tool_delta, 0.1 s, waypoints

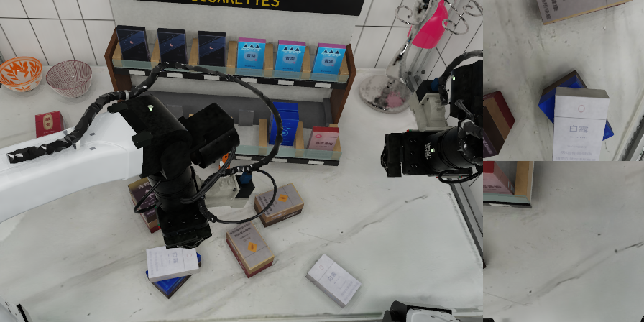R 314 521 399, -2 87 50, 100 0 4, 84. L -61 584 301, 9 100 4, 28 1 -96, 73. Camera 742, 4 80 59, 100 -5 0

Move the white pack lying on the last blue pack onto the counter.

R500499500500500499501 L471516514498489509501
